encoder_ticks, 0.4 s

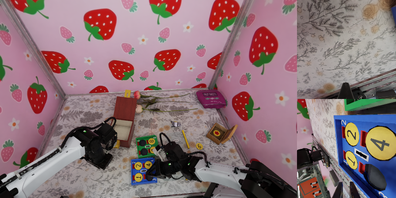R joints 43 72 20 6 -38 59, 132 -39 67, -2 83 -56, -2 -56 -83, 12. L joints -38 80 61 -72 0 -7, 173 174 113, -2 1 -100, -51 -86 0, 0. Camera -75 -23 810, 68 -5 -73, -7 -100 0
2541,2866,2273,2118,1613,2725,12,1621,2956,2740,1225,2043,1969,0

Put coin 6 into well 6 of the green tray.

2541,2865,2274,2137,1606,2724,11,1621,2956,2740,1225,2043,1969,0
